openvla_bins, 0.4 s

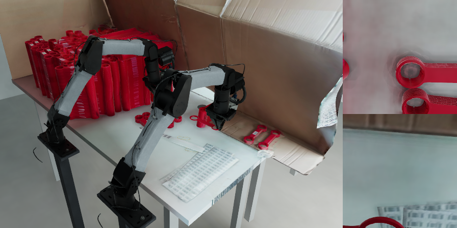R 192 53 1232, 4 80 60, 76 37 -53, 7. L -65 -90 1438, 12 76 64, 70 39 -60, 21. Camera 783, 0 -85 -53

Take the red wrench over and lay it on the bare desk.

157 147 136 138 121 117 0 129 140 141 126 128 130 59
